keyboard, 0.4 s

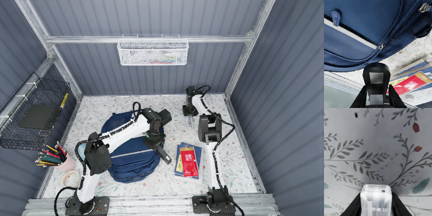R 172 886 652, -4 99 16, 100 3 3, 39. L -39 773 360, 10 99 -14, 75 2 66, 32. Camera 903, -1 78 63, 100 1 0

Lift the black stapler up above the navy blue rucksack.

R> f1 s1 x39 L> d2 r1 w3 i1 l1 x32
